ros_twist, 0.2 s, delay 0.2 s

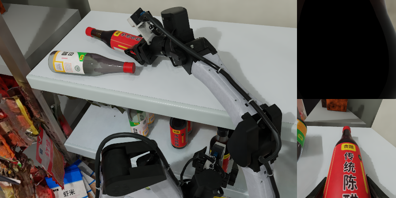R 436 149 398, 49 83 -27, 87 -47 12, 60. L 244 -117 98, 91 -38 -15, -38 -92 -2, 91. Camera -251 -21 867, 69 15 -71, 11 -99 -11

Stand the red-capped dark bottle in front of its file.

right_twist: {linear: {x: -0.001, y: -0.002, z: 0.026}, angular: {x: 0.11, y: -0.07, z: 0.01}}
right_gripper: {position: 0.019}
left_twist: {linear: {x: -0.040, y: 0.030, z: -0.005}, angular: {x: 0.02, y: 0.01, z: -0.01}}
left_gripper: {position: 0.092}
